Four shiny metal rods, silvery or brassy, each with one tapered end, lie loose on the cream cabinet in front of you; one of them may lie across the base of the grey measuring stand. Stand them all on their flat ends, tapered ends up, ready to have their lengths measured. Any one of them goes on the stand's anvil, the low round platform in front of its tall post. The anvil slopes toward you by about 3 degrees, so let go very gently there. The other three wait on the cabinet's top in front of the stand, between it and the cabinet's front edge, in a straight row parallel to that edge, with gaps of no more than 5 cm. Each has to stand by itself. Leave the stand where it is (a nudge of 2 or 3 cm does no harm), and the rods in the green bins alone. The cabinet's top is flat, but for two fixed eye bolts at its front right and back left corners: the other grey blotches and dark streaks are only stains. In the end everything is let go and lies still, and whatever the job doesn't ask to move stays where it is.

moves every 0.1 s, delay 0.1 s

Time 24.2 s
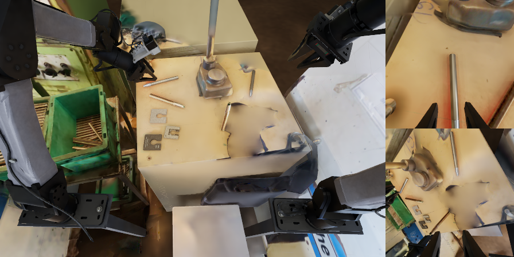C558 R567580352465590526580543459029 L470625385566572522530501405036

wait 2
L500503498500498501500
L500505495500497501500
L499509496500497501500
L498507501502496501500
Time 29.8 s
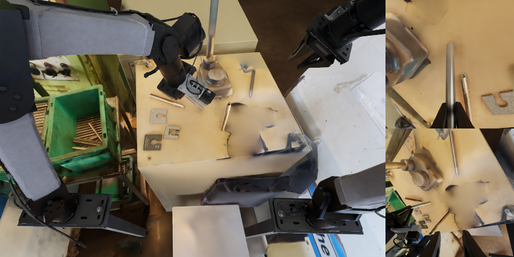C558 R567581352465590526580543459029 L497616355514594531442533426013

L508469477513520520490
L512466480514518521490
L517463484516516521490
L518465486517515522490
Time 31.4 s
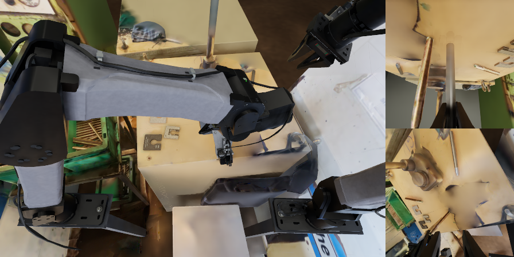C558 R567581352465590526580543459029 L518609332491573568401502484013

L495500505506502505490
L495500504506502505490
L496498504506501504490
L497494505506501504490
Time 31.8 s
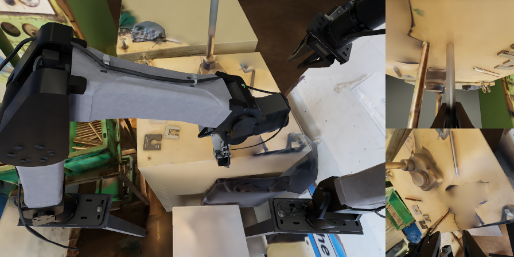C558 R567581352465590526580543459029 L517611332490573568401501485013

L497492505506501504490
L496491504506501504490
L496491504506501504490
L496491504506501504490
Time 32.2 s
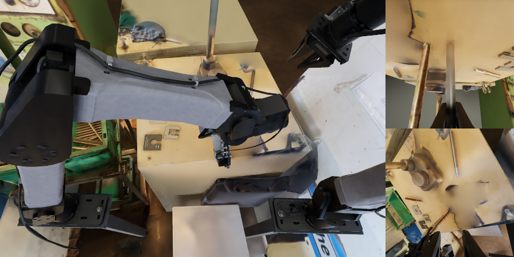C558 R567581352465590526580543459029 L517612332491572568401501485013

L496492503505501504490
L496494502503501504490
L497495501501501503490
L497497500
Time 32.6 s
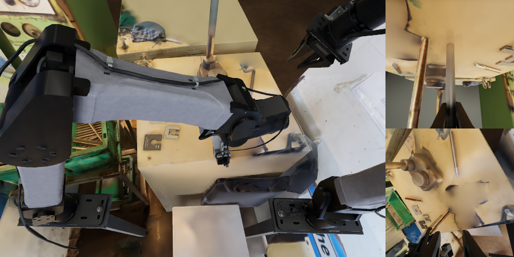C558 R567581352465590526580543459029 L517610333490569572401500485013

L497498499
L498498499
L498498499
L498498499
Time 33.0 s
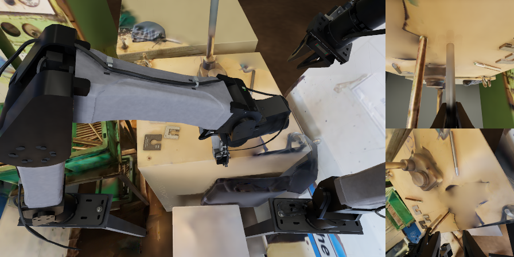C558 R567581352465590526580543459029 L517610333489569572401499486013

L499498499
L501498500
L501498500
L501498500
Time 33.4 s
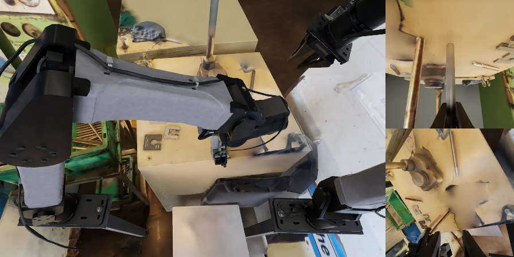C558 R567581352465590526580543459029 L516610333488569572401497486013

L502498500
L502498500
L502498500
L502498500
L502498500
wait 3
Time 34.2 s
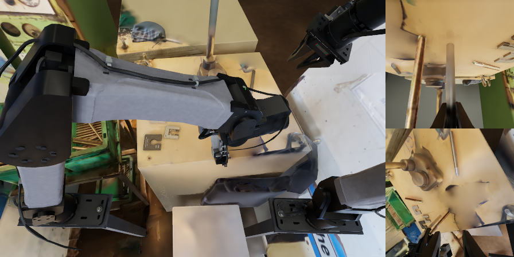C558 R567581352465590526580543459029 L516610333488569572401498486013

hold
L500504500
L500507500
L500509500
L500510500
L500513500
L500516500
L500516500
L500516500
L501514500
L500514500
L500514500
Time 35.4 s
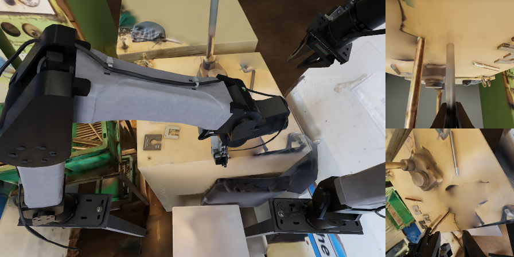C558 R567581352465590526580543459029 L516610333489569572401498486013

L500513500
L501511500
L502508500
L501506500
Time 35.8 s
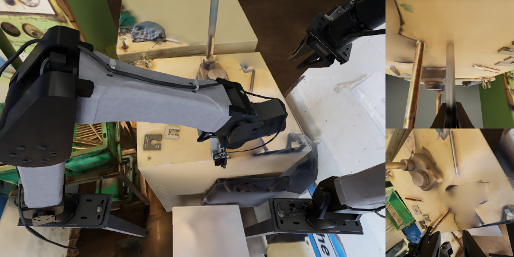C558 R567581352465590526580543459029 L516612333489569572401499486013

L500505500
L499503499
L499503499
L499503499
L499503499
L499503499
L499503500
L499503499
L499503499
L499503499
L499503499500500500518
L499503499500500501518
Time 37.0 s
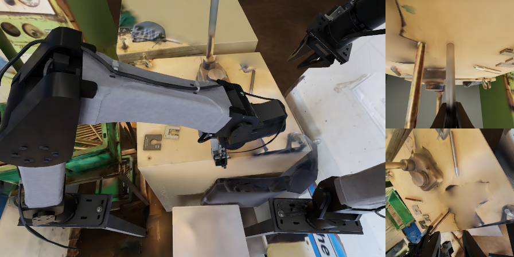C558 R567581352465590526580543459029 L516613333489568572401499486014

L499502499499500501515
L502497500
L503493500
L502492501
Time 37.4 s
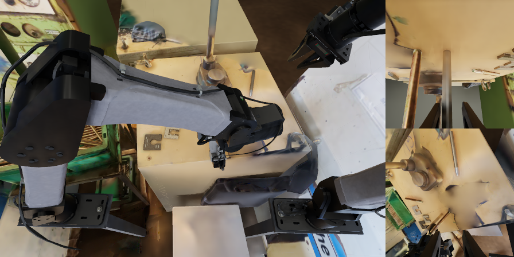C558 R567581352465590526580543459029 L516616333488569572401497486030

L503491497
L504490493
L504488484
L504487475
L497480470496496497500
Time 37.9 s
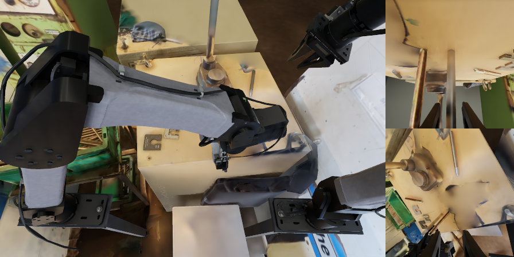C558 R567581352465590526580543459029 L518614331490569572401499487030

L490473470492491494500
L478466476488486491500
L470457481485483489500
L462455492484482487500
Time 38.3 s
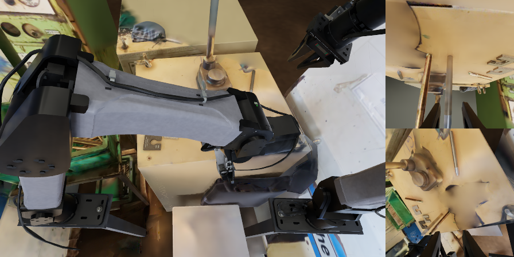C558 R567581352465590526580543459029 L517610322489575566402503481030

L457458501483481486500
L453470516483480487500
L453481522483482489500
L461490517486486492500
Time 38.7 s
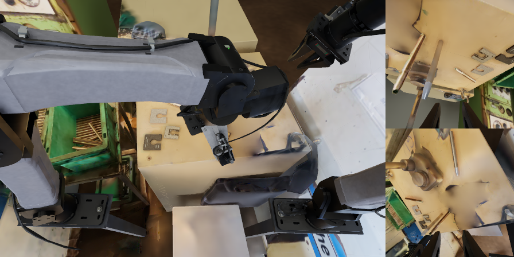C558 R567581352465590526580543459029 L508599325491585552409513462030

L465498517486489494500
L467501518486490494500
L467501522487490493500
L467503525487489493505
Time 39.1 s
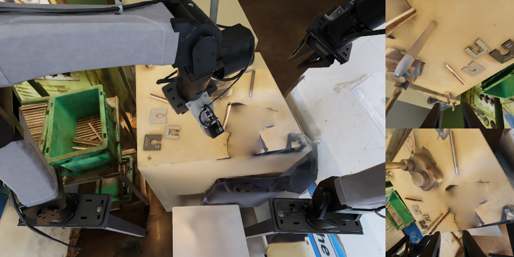C558 R567581352465590526580543459029 L498599335489591540417514446030

L472505525488489492505
L476507525489490491500
L481513527489489492500
L487520530489488493500
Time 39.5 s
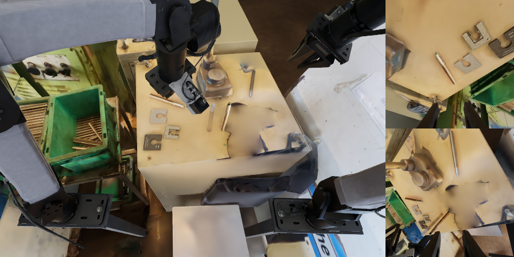C558 R567581352465590526580543459029 L487601345489595528427512432034

L492523529490488494500
L496528526491486496500
L499529523492485496500
L501527521493484497500
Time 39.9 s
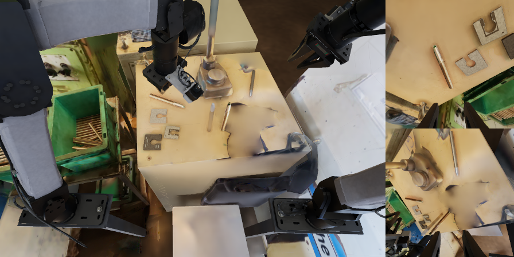C558 R567581352465590526580543459029 L484610354488598517438506422034

L501526515495485498500
L502522511496486499500
L502518507497488499500
L503515508498490498500
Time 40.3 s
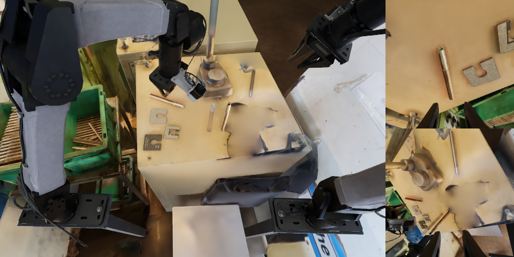C558 R567581352465590526580543459029 L484619358485598510448501415034

L501513506498491498500
L501509506499493498500
L501508506500494498500
L501508506500496497500
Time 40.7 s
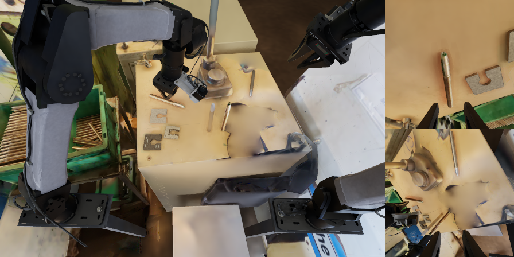C558 R567581352465590526580543459029 L484623359483598508453499412034

L501509505500497497500
L500512504500497498500
L499513502499497498500
L498513501498497499500
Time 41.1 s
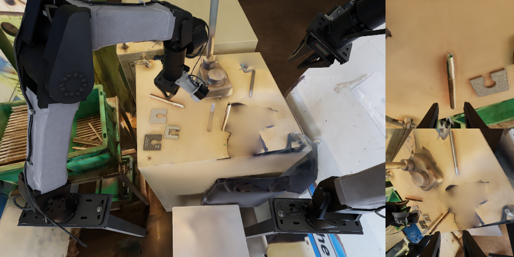C558 R567581352465590526580543459029 L485623360485598510454502411034

L497512500497497499500
L497510499497498499500
L497508500498498499500
L497507500498498499500
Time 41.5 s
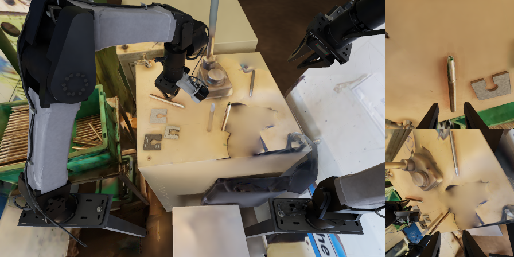C558 R567581352465590526580543459029 L485625360485598509454501411034

L497507499498498499500
L497507499498498499500
L498506498
L499503499
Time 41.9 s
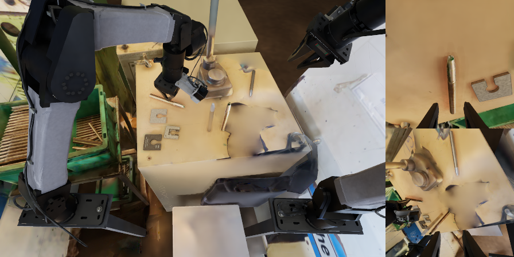C558 R567581352465590526580543459029 L485626360485599508456501410034

hold
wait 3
L499506500500499501500
L499511501
L499515501500498500500
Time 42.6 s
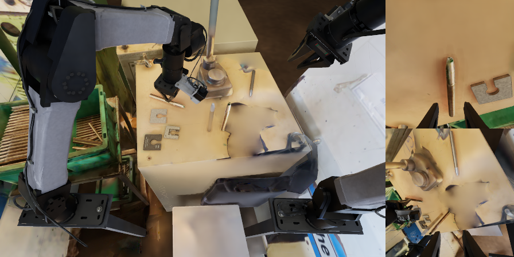C558 R567581352465590526580543459029 L485627360485599507456500410034

L499513502
L500511502
L501508503
L501509502
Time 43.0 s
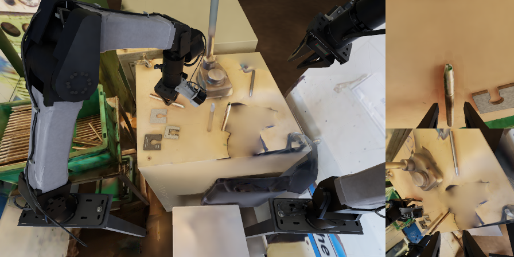C558 R567581352465590526580543459029 L484631360485599506458499409034

L501510502
L501510502
L501507502
L500503501
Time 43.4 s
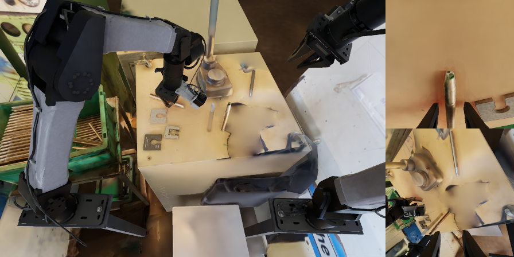C558 R567581352465590526580543459029 L484634360485599507458500409034

L500501501
hold
L500501501500499500465
L500501501500499500465
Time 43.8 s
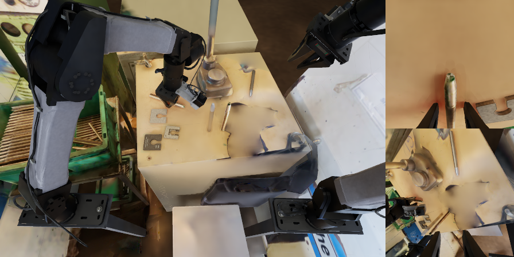C558 R567581352465590526580543459029 L484634360485599507458500409024

L500501501501500500487
L500501501500500500488
L500501501500500500488
hold
L500494501
L500487501
L500474501
L500461501
L507456505501498493490
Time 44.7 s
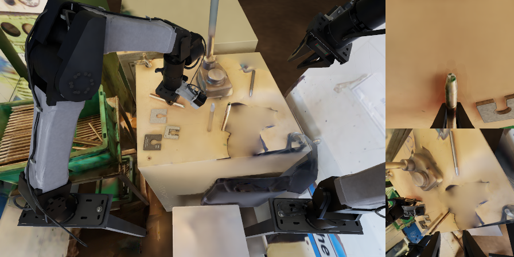C558 R567581352465590526580543459029 L485633361486599507458500409013

L512456506502496485490
L518460508502494479490
L526458514505493475490
L537456521508493471490
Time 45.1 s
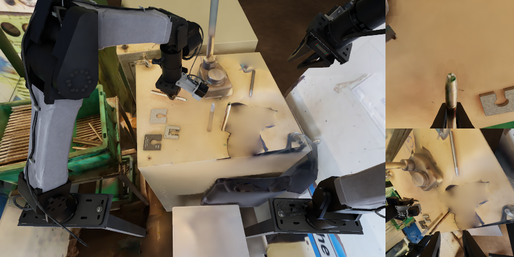C558 R567581352465590526580543459029 L487629363496600504463502407013

L546456526510493469490
L550455528511493467490
L552451531511492466490
L552447531511492465490
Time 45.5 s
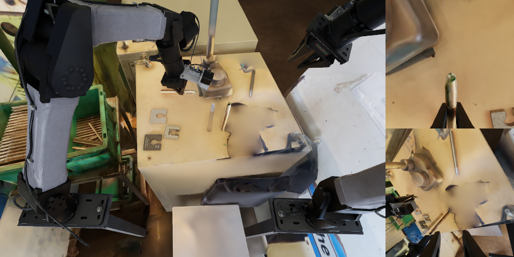C558 R567581352465590526580543459029 L496627367518598505473510404013

L552443531511492465490
L550438529510492465490
L539443522510495472490
L537439520510495472490
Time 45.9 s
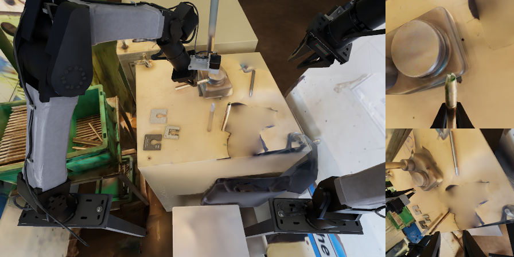C558 R567581352465590526580543459029 L508622373541591510487517402013

L535434517509495470490
L535427516509494466490
L528431514510496472490
L527425513511496471490
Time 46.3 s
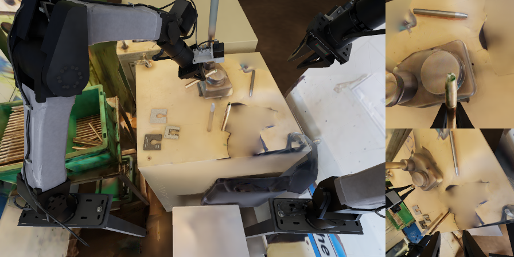C558 R567581352465590526580543459029 L515618375557581513498517402013

L523432511511498477490
L523428509510498473490
L523423509510499469490
L519428508510500473490
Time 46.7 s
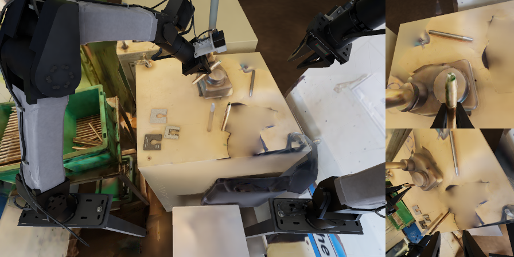C558 R567581352465590526580543459029 L519612376568571516507516402013

L519422508511500471490
L517427507512501476490
L516425504511502472490
L516422504510502469490
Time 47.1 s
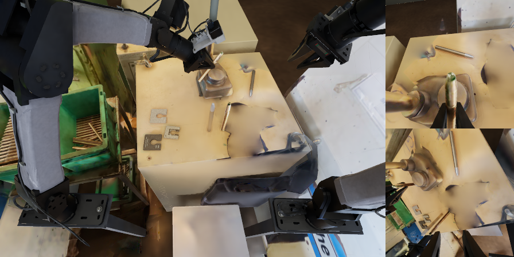C558 R567581352465590526580543459029 L521606377578559518514512402013

L513427503511503473490
L513428503510504471490
L513427502509504469490
L515435499509506467490
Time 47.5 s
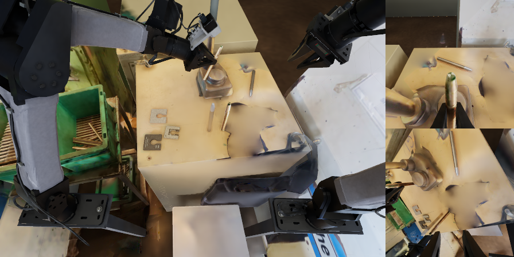C558 R567581352465590526580543459029 L522603379587546518519503402013

L519442496510507468490
L520446495512508474490
L522455492513509480490
L521462490513509485490
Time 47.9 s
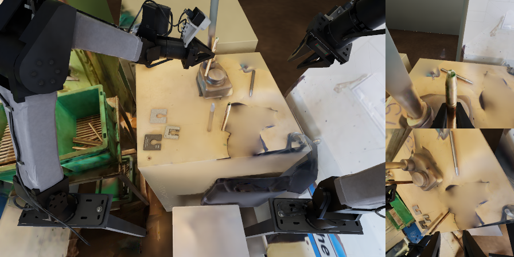C558 R567581352465590526580543459029 L521599381593530521523496403013

L520467489513509488490
L519471488513508490490
L518475488512508491490
L517478489512508492490
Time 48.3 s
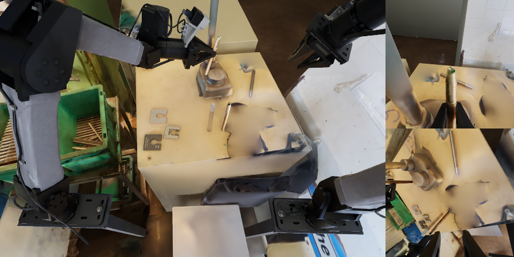C558 R567581352465590526580543459029 L522598382595524520522496402013

L517478489511507492490
L517478489510507493490
L516478489510506494490
L516478490509506494490
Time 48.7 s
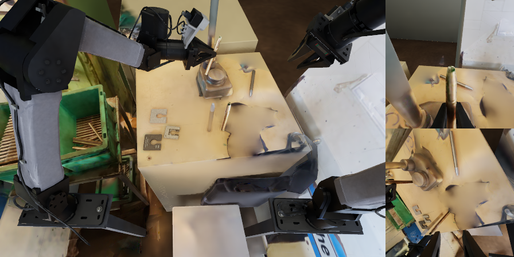C558 R567581352465590526580543459029 L522598381595522520521498402013

L516478490509506494490
L516478490509506494490
L516478490509506495490
L514479491508505495490
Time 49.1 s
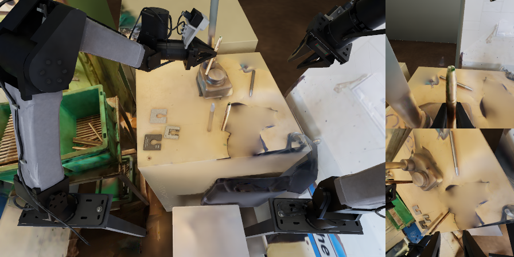C558 R567581352465590526580543459029 L522598381596521519520499402013

L513480491508505496490
L511483493506504496490
L499488504504500498490
L491492512503496499490
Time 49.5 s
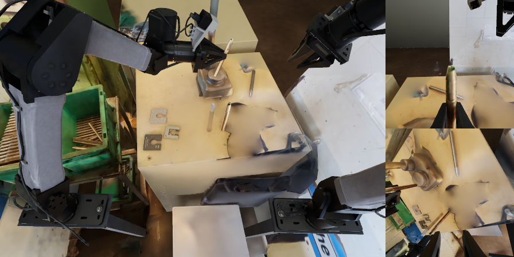C558 R567581352465590526580543459029 L529594374598516511511503401013

L488494515502495500490
L490495513501495500490
L494496509501496500490
L499496505
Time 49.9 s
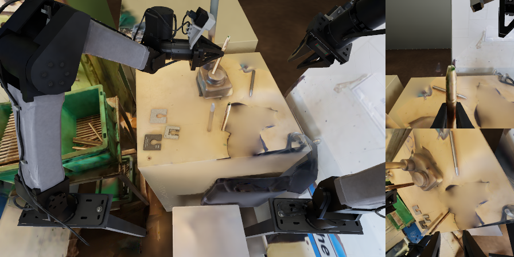C558 R567581352465590526580543459029 L527594377598516513513504401013

L501496503
L501496503
L501498502
hold
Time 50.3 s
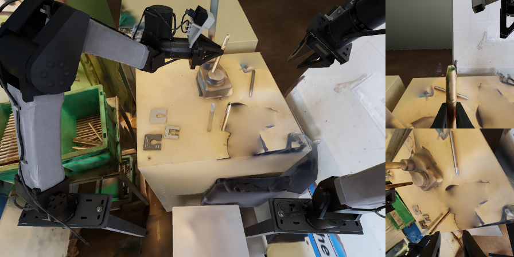C558 R567581352465590526580543459029 L527593378598515514514504401013

hold
hold
L501499498
L501499498
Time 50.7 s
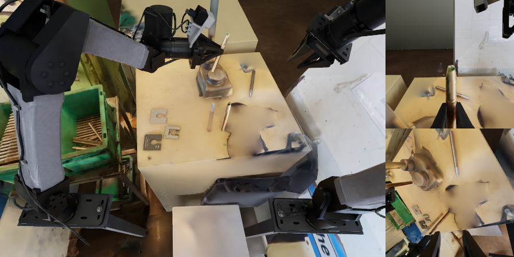C558 R567581352465590526580543459029 L527593378598515515515505401013

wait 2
L498499499501501496490
L497500499502501491490
L496501498503501486490
L494509497502501484490
L493520496499502486490
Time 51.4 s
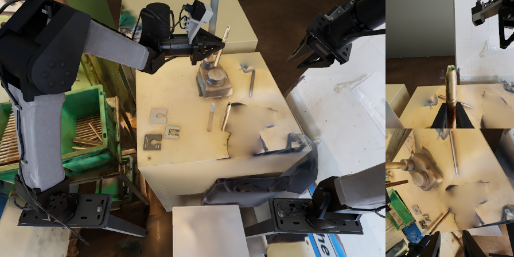C558 R567581352465590526580543459029 L527588379598505517516508402013

L492522496498502488490
L492516496499502491490
L493512495499502495490
L494513496499502498490
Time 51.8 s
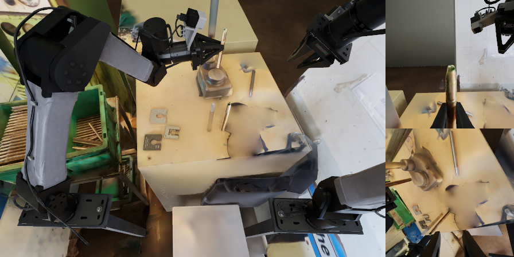C558 R567581352465590526580543459029 L527589379598493516517507402013

L494518496497501500490
L494522497496501501490
L495523497496501502490
L496522498496501502490
